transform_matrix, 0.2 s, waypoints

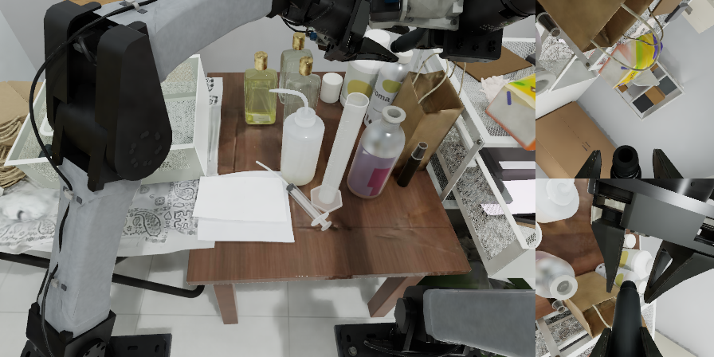R 308 -233 331, 69 11 -71, 72 -6 69, 22. L 354 -218 293, -15 -93 -33, 68 -34 65, 41. Camera -98 -1 554, 62 -5 -78, -5 -100 2
right matrix: -0.035 0.722 0.691 0.308 0.992 -0.059 0.111 -0.233 0.121 0.689 -0.715 0.331; gripper: 0.022
left matrix: 0.720 0.679 -0.147 0.354 0.130 -0.339 -0.932 -0.218 -0.682 0.651 -0.333 0.293; gripper: 0.041

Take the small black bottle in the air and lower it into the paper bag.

right matrix: -0.050 0.735 0.676 0.312 0.995 -0.025 0.101 -0.241 0.091 0.677 -0.730 0.335; gripper: 0.011
left matrix: 0.736 0.664 -0.132 0.355 0.138 -0.338 -0.931 -0.207 -0.663 0.667 -0.341 0.301; gripper: 0.042
